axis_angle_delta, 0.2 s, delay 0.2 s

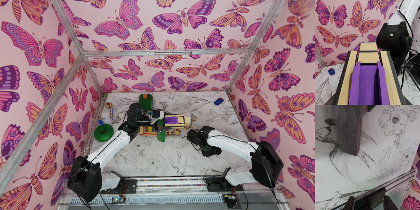R 155 -264 96, 3 -56 -83, 6 -83 56, 35. L 245 10 309, -3 -100 -5, -97 4 -22, 66. Camera -105 73 888, 62 0 -78, -2 -100 -1

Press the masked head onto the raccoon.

right position: 2.9 2.0 -1.0; rotation: -0.50 -0.83 0.23 20.4; gripper: 3.6
left position: 0.0 0.0 0.0; gripper: 2.5
